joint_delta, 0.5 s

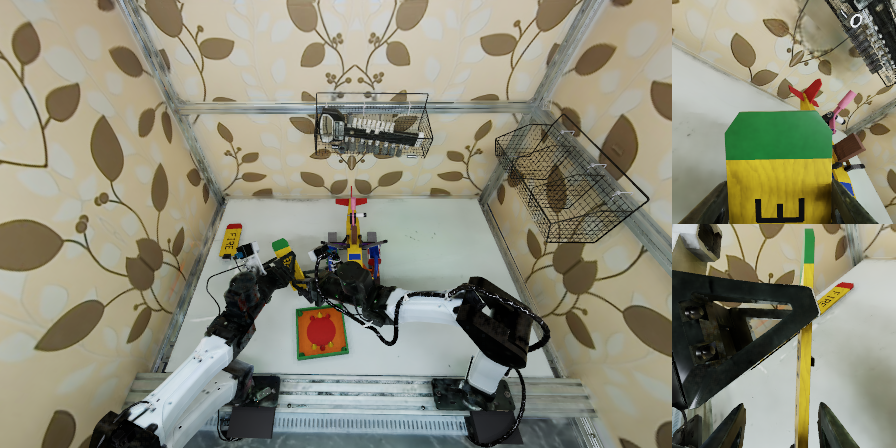R joints 60 102 54 34 -7 25, 243 149 192, 38 89 -24, 77 -45 -45, 45. L joints -18 43 16 16 1 -41, 296 200 214, 92 -34 -18, -15 -76 64, 62. Camera -124 31 871, 64 3 -77, 2 -100 -2

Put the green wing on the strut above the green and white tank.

R499513502515539501501 L498487499529492503458
